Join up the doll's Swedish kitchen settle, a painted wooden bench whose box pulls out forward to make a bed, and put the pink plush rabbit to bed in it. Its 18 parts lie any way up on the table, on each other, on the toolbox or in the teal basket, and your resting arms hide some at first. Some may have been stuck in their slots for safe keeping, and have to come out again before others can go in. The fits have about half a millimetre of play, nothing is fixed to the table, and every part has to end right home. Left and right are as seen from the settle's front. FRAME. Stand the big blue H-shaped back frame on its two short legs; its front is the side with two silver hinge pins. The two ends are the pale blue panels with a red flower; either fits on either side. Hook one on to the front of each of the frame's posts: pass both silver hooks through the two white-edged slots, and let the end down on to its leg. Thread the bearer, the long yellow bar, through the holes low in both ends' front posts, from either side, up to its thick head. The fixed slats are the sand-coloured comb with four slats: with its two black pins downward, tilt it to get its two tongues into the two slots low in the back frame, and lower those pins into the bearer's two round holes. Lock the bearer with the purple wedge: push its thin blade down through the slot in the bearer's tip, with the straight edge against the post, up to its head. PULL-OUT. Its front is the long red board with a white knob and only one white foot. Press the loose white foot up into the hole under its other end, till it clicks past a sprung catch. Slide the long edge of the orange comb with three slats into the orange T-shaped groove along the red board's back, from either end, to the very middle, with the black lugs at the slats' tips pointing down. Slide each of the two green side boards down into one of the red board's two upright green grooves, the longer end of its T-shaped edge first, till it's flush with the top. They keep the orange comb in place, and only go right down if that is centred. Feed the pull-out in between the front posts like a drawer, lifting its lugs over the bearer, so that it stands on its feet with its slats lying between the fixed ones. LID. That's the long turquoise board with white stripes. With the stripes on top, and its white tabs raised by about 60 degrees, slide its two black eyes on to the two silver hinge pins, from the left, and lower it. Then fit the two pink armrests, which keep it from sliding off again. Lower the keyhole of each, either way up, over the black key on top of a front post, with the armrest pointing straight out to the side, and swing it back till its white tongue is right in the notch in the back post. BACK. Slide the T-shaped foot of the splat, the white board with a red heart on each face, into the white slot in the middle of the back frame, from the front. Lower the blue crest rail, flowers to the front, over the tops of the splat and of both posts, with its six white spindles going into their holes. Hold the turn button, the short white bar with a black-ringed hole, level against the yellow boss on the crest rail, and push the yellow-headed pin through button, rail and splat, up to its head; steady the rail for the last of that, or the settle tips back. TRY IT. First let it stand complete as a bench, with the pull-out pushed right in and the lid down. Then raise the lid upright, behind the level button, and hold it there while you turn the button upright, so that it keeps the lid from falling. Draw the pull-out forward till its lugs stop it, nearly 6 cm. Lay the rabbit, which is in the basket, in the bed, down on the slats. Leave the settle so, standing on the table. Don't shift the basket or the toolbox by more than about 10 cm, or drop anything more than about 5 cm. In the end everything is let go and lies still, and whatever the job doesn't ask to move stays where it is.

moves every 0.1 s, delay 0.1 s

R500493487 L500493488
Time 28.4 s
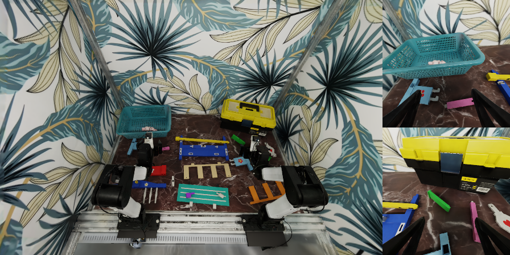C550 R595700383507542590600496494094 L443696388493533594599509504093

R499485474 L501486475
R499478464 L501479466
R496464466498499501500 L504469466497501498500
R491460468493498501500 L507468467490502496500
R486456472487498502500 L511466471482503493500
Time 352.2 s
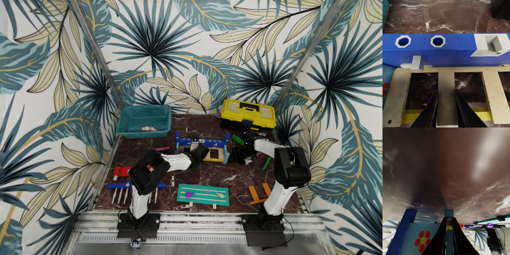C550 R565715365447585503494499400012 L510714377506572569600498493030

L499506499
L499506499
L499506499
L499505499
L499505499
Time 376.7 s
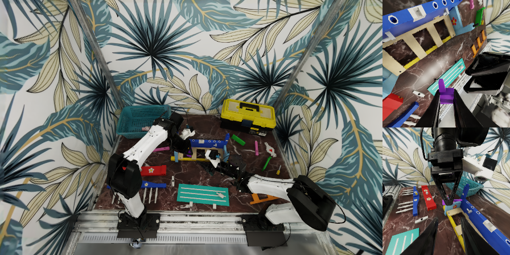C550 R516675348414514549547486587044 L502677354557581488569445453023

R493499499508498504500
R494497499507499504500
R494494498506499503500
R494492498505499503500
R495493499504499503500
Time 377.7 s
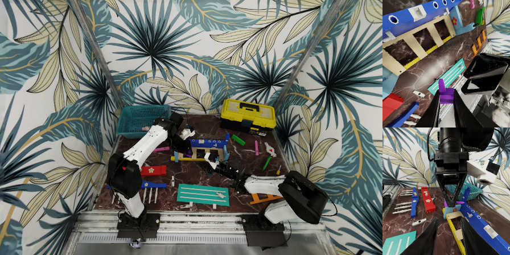C550 R514675348413508548546481587044 L502677354557581488569445453023

hold
hold
hold
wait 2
R492499505
R485499508
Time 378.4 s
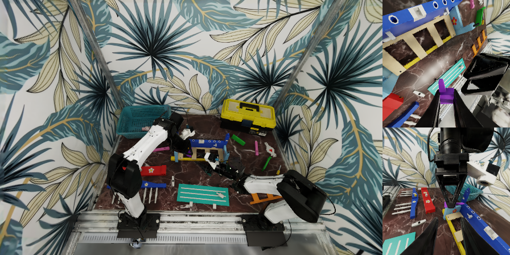C550 R514675348413507548546481586044 L502677354557581488569445453023

R481497510
R486495508
R489495508
R490496508
R489495508
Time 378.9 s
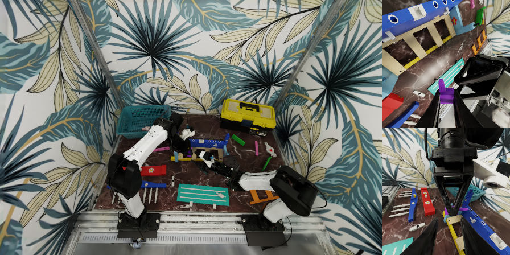C550 R509676350412508548545481587044 L502677354557581488569445453023

R490495507
R491495507
R494497505
R494497505
R493497505
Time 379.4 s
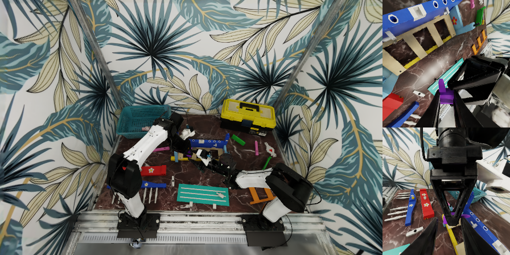C550 R505676352412508548546481587044 L502677354557581488569445453023

R494497505
R496498504
R498499503
R498499503
R498499503
R498498503
R499499502
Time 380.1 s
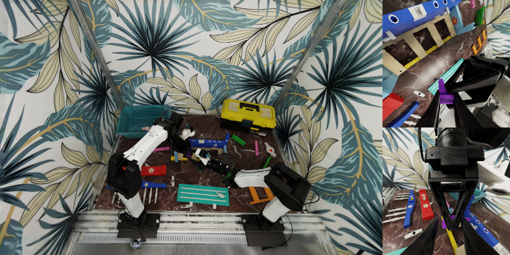C550 R504675353413507548546480587044 L502677354557582488569445453023

R499499501
hold
hold
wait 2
R500501500500500500460
R500501500500500500460
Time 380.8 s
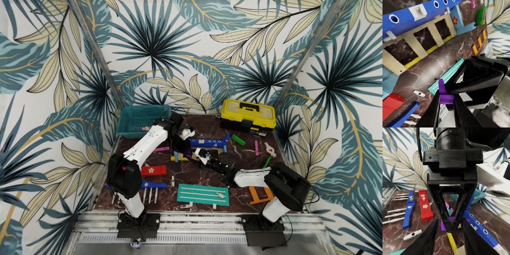C550 R504675353413507549547481586036 L502677354556582488569445453023

R500501499500499500473 L502498500
R500501499501499500473 L502498500
R500501499501499500473 L502498500
L501499500
L501498500
L502498500
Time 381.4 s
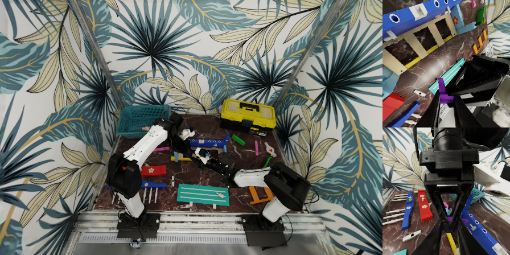C550 R504675354413507550548481586028 L502678354556582488569446453023

L502498500
L502498500
L502498500
L502498500
L502498500
L501498500
L501498500
L501499499
L501499499
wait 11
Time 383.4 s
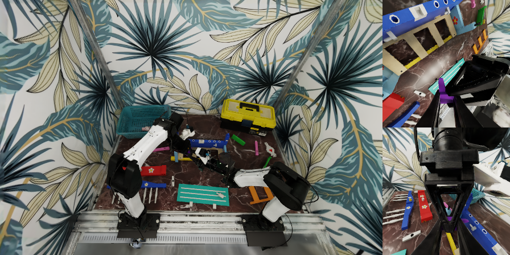C550 R504675354413506549547481586028 L502678354556582488569446452023

hold
L501499500500500499516
L501499500500500499516
L501499500500500499513
R499503500 L505498499
R499503500 L505498499
R499503500 L505498499
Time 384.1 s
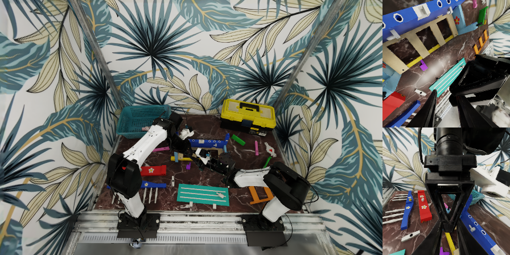C550 R504674354413505549547479586027 L501678355556582488570446454037

R499503500 L504498499
R499503500 L504498499
R499503500 L504498499
R499503500497500499490 L504498499
R498503500 L504498499
R498503500497500499490 L504498499
R499503500497500499490 L504498499
R498503500497500499490 L504498499
R498503500497500499490 L500492500
R499503500497500499490 L496487500
R499503500497500499490 L493481501
R499503500497500499490 L489476502
R499506501496501498490 L486474503
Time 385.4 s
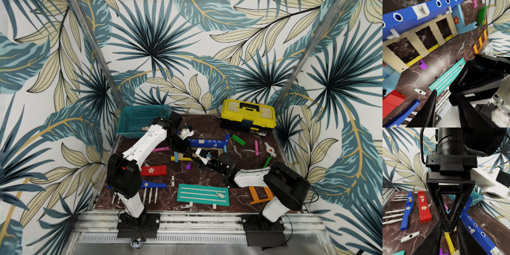C550 R504672353412503548546477586027 L501676354556582488570446454037

R500512502494501497490 L484474504
R509504504492504493490 L476481503505499501500
R518497505490506488490 L467487502509496503500
R525490507489508485490 L458491502513493506500
R522496509489508487490 L456495505514493510500
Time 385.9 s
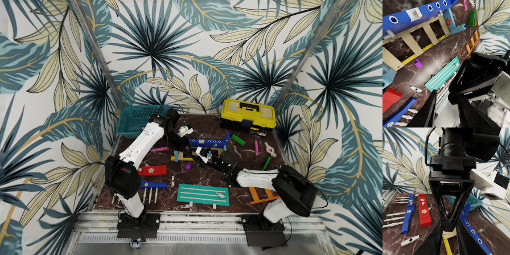C550 R504665351411503546544473586025 L500668352562577486565439455038

R530495514488512487490 L446503511516491516500
R540495520486516485490 L435514514517489522500
R548490522486519483490 L426519513517486526500
R545492525489520488479 L425521516515485528500
R542497530492521492481 L427527518510484531500
